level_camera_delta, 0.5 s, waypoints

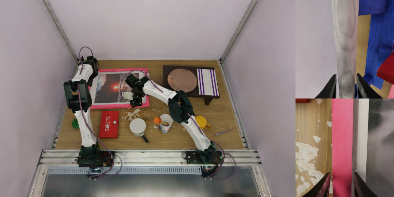R -93 914 497, -32 95 -4, -4 2 100, 21. L -455 861 613, -71 70 -1, 70 71 3, 16. Camera 950, 0 86 51, 100 0 0

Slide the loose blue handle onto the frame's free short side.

R492496493499501504489 L525501498500503496484
